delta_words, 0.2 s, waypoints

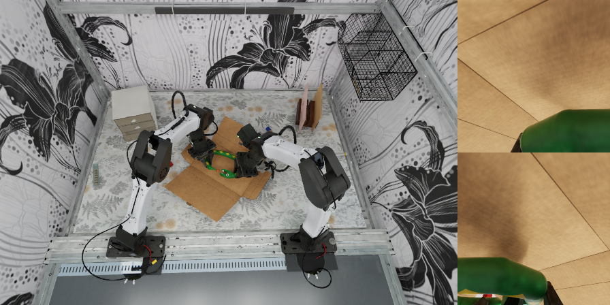R 49 888 414, -42 90 -10, 24 1 -97, 19. L -73 889 459, 23 90 -37, 83 1 55, 18. Camera 936, 1 87 50, 100 -2 0

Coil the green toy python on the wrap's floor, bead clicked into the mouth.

R left 7 up 1 away 3 tipaway 0 close 19 L right 11 up 1 near 4 tipaway 0 close 18
